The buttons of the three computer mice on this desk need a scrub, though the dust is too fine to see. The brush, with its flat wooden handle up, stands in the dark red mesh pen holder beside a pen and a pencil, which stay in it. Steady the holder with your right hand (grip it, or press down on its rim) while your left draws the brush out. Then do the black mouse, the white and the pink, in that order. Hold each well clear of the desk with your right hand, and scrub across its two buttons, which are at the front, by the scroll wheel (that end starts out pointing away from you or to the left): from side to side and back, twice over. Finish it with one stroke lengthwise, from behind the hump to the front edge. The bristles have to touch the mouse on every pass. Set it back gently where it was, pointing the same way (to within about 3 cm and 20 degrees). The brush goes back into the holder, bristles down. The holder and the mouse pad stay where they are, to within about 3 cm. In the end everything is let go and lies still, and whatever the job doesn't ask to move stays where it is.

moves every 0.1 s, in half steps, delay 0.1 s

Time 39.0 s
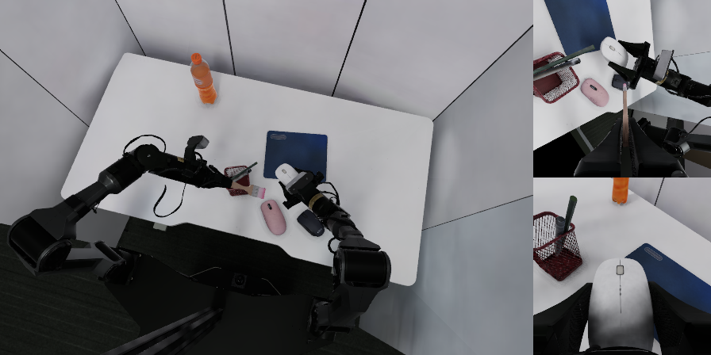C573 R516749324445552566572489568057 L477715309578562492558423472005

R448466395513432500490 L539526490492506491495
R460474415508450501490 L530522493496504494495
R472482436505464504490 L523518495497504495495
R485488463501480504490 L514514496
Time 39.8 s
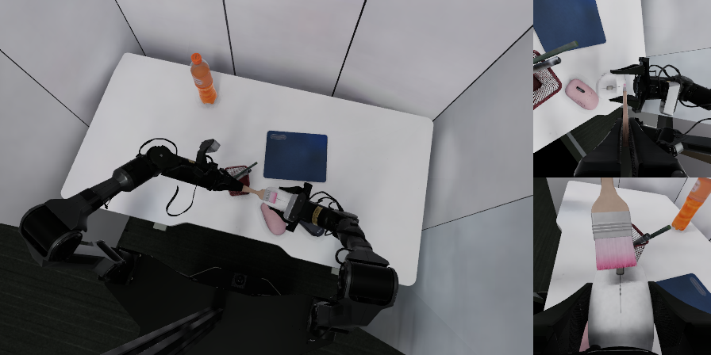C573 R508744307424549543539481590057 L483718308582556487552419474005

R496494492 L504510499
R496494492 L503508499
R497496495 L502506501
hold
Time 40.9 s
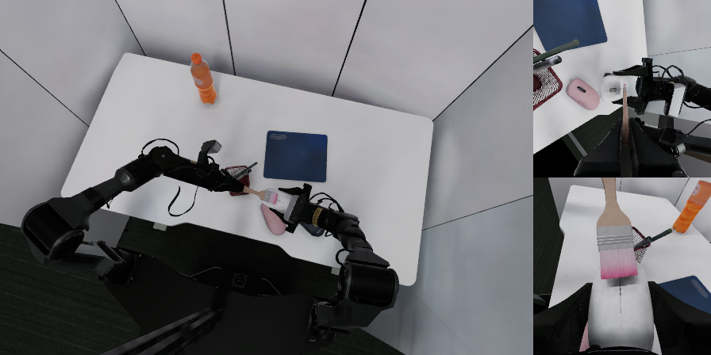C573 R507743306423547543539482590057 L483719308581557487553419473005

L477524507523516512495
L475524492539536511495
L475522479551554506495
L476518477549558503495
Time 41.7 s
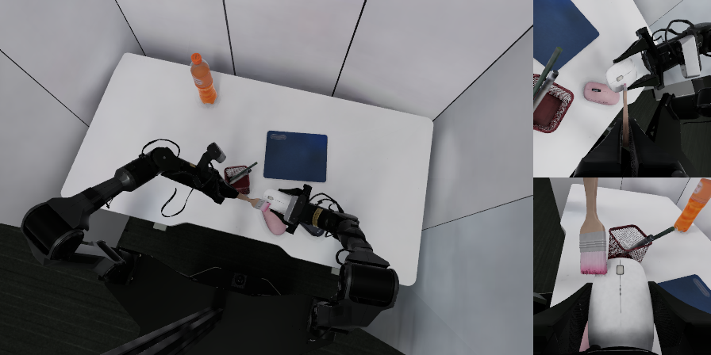C573 R507744306423548542539482591057 L479724305574565481539437433005

R499496504 L508492540432420507495
R499496504 L509492551420404507495
R499498504 L504496558414398506495
R497496503 L500498557431414505495
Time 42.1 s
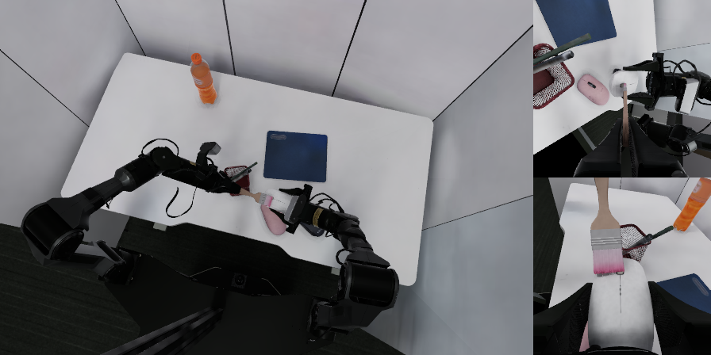C573 R508744306423548543539482590057 L481722308577562488559422480005

R497496501 L497502547448432504495
L498500518485478501495
L499500497513514498495
L492504479549554499495
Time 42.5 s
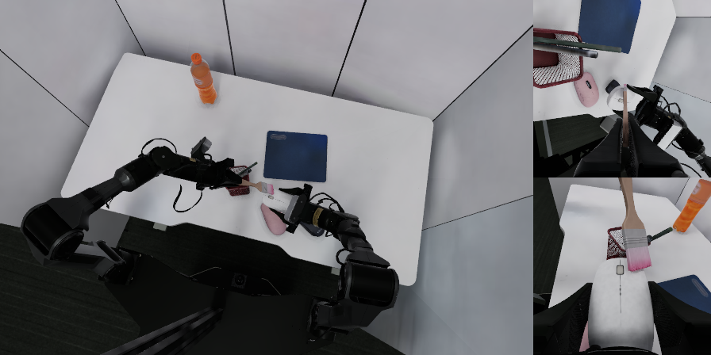C573 R507743306423547543539482590057 L482722313579562497561423517005

L486510466571578502495
L481516454582594501495
L477520448584602500495
L475522454569586501495
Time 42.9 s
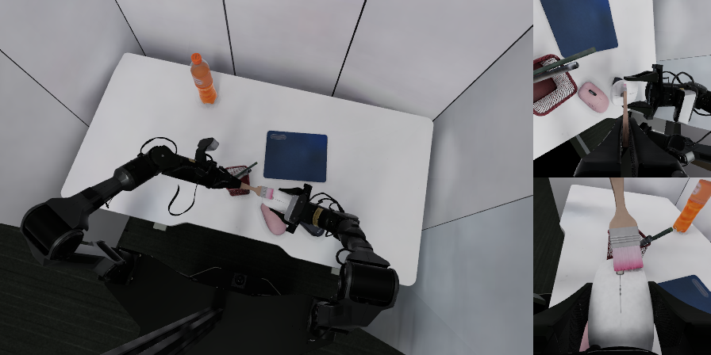C573 R507743306423547542539482590057 L481722310578562490556424466005

L478520465552568500495
L489510488516522503495
L501502504487486502495
L506498521452446505495
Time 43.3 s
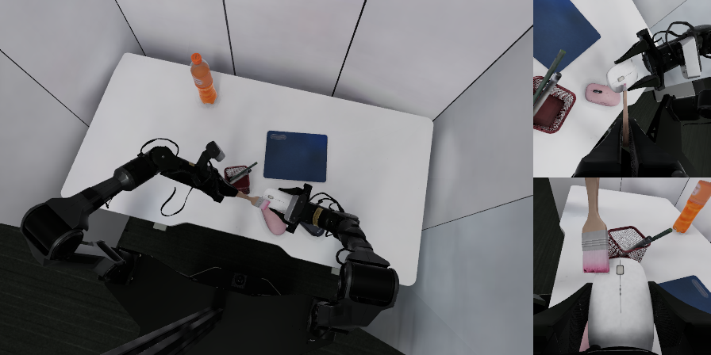C573 R507743306423547543539482590057 L479723306574565482539437433005

L509496537430420507495
L507498549418404507495
L504500558415398508495
L500502551431416505495
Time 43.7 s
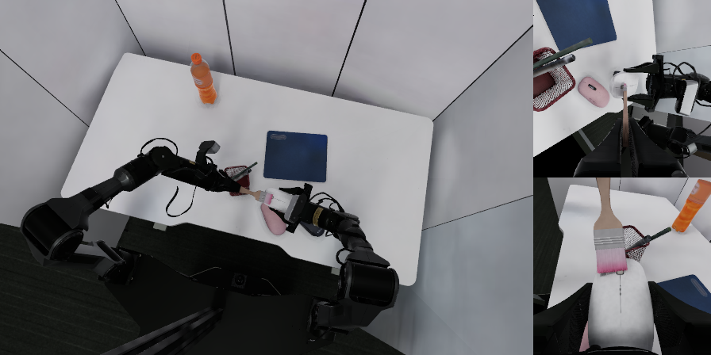C573 R508743306423547543539482590057 L481722310578562489559422480005

L497504541446434503495
L499502516483478501495
L500500494511514499495
L494506475546554500495
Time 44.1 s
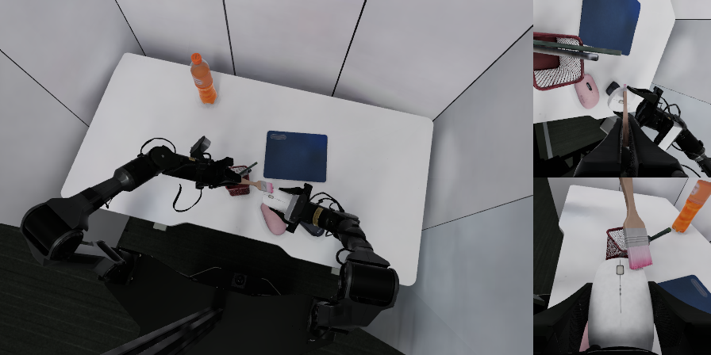C573 R507743306423547543539482590057 L481722314579562498561423517005

L487512462569580501495
L482516452582596501495
L477520448584602500495
L476522457569586501495
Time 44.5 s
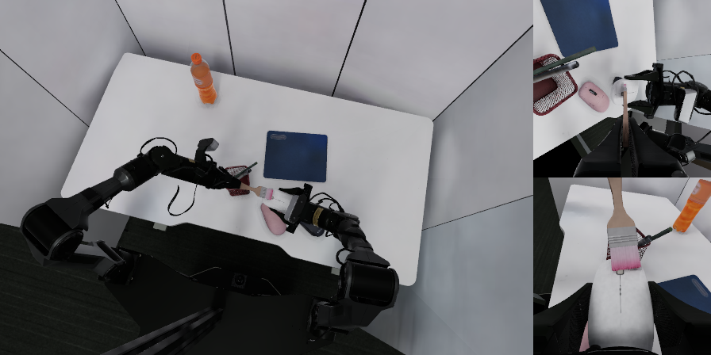C573 R507743306423547543539482590057 L480722309577563488553427457005

L478520465552568500495
L494504485509518499495
L510488501474478496495
L519480513447452495495
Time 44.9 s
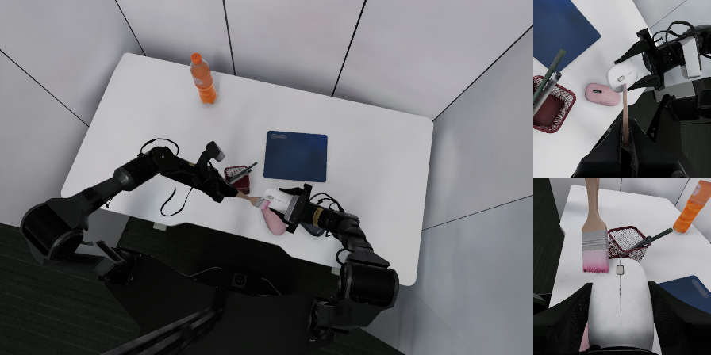C573 R507743306423547542539482590057 L479723306575564482539436434005

L524474518435440493495
L525470514460446506495
L525470508485454520495
L549474491501472521495
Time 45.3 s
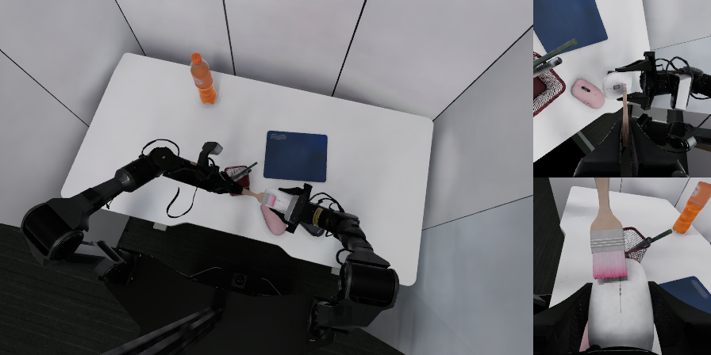C573 R507743306422547543539482590057 L483720307578561487555423467005

L573474482507484517495
L571488481508494509495
L557504485506498506495
L535516497507500504495
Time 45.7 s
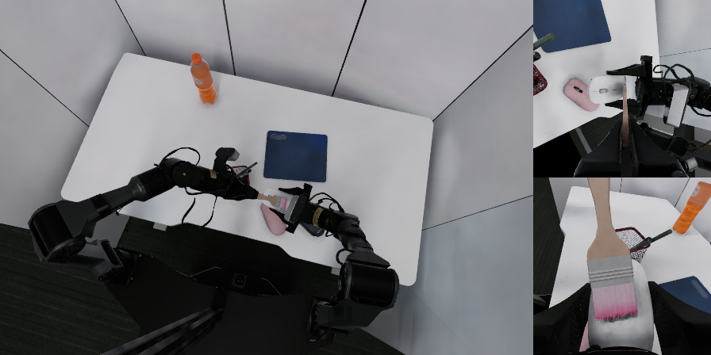C573 R507743306422547543539482590057 L494718302572569494564429470005

L522520505507500504495
L511518512504500499495
L503516516
L494512511502500501495
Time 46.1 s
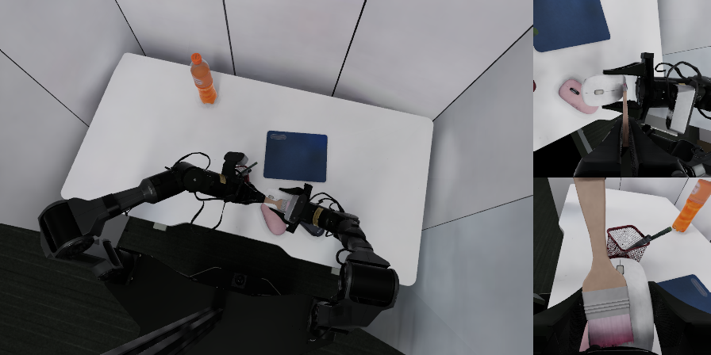C573 R508743306423547543539482590057 L498721301571570494565431468005

L488506505501502503495
L477500507
L469496511503502505495
L457492515502504507495
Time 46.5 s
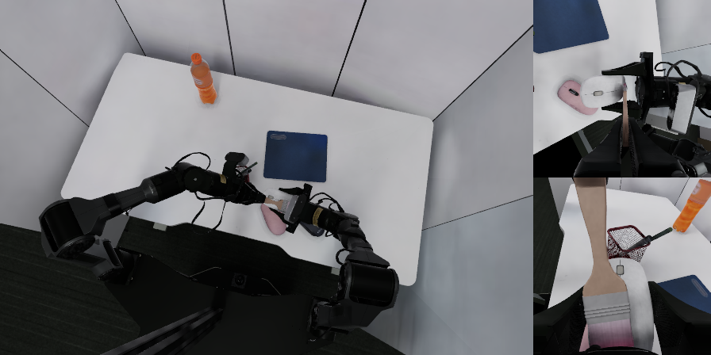C573 R507743306423547543539482590057 L497722301572569493564431467005

L450492517502504507495
L445494520502504507495
L444496522503504505495
L444500524503502505495
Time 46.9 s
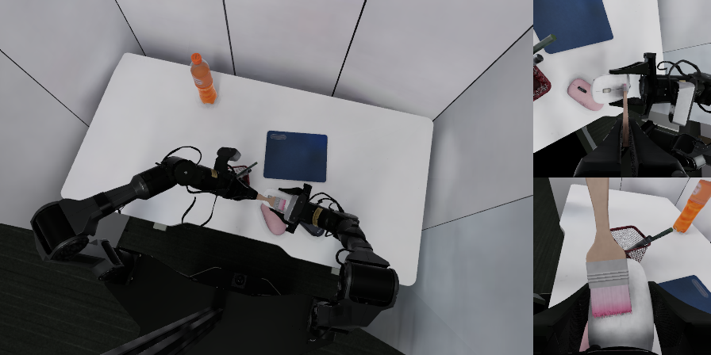C573 R507743306423547543539482590057 L491719304571570492564431466005

L444502524
L443508526501502504495
L443514526500504506495
L444514524500504506495
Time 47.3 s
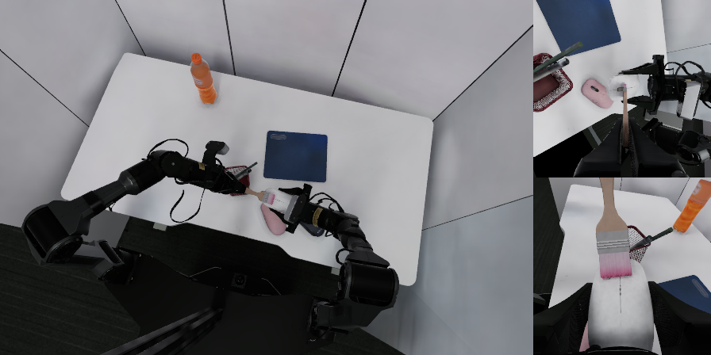C573 R507743306423547543539482590057 L484719308570571492565432465005

L444512524500502506495
L450500517499498502495
L459488510499496497495
L470472501498494493495
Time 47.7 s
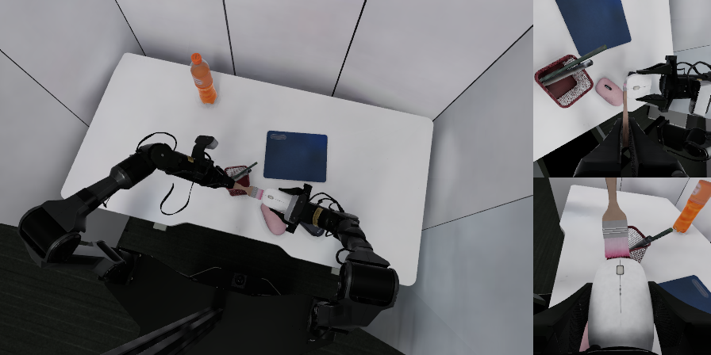C573 R507743306423547542539482590057 L476721312569572492566433465005

L480460491497492489495
L485462489499492489495
L489470490499494491495
L491482495500496494495
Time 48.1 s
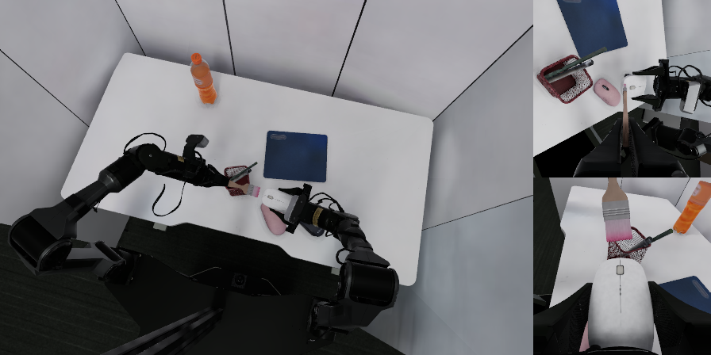C573 R507743306422547542539482590057 L473717311572569494564430468005

L492488498
L494492498
L494492500
L496492501
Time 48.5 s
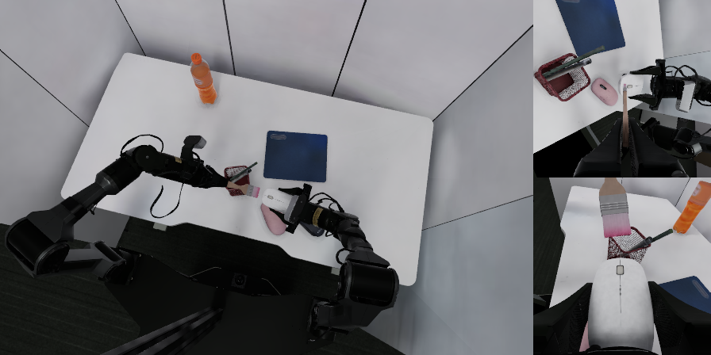C573 R507743306422547542539482590057 L473716310574567495563429469005

L496492501
L496492499
L498494499
hold
hold
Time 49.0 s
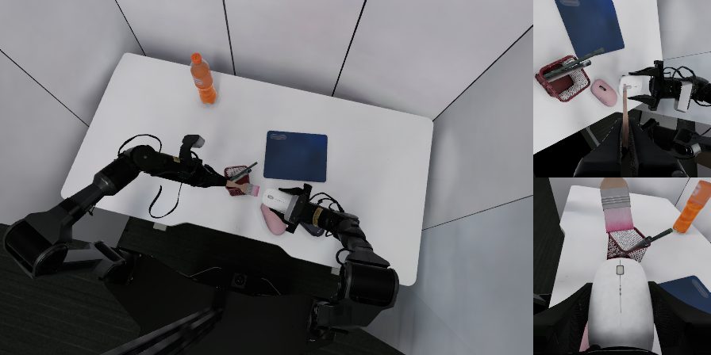C573 R507743306423547543539482590057 L472715311574567496563429469005

hold
R503502511497508501490
R507504523496514501490
R519514550491532501490
R530520575489548503490
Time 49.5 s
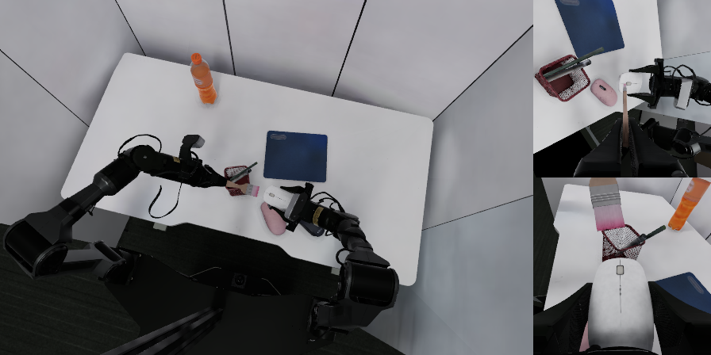C573 R509743309425547547544483588057 L472715311574567496563429469005

R540530595484562503490
R549534607482570505490
R553536610480572504490
R553536610480572504490
